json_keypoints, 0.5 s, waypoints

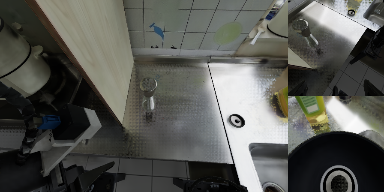R 106 -619 241, 80 -30 -52, -39 -92 -7, 45. L 95 101 488, 44 -60 -67, -80 -60 2, 82. Camera 61 0 747, 51 7 -86, 8 -100 -3
{"right": {"points": [9.6, -583.1, 302.9, 118.4, -589.7, 243.1, 93.1, -649.2, 238.8]}, "left": {"points": [42.5, 173.8, 568.1, 53.9, 70.8, 488.9, 135.7, 132.0, 487.0]}}

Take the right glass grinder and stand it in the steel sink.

{"right": {"points": [-0.4, -599.0, 216.3, 103.0, -622.9, 154.1, 77.3, -670.7, 153.4]}, "left": {"points": [43.2, 176.0, 556.6, 50.6, 83.7, 464.3, 131.5, 148.5, 464.2]}}
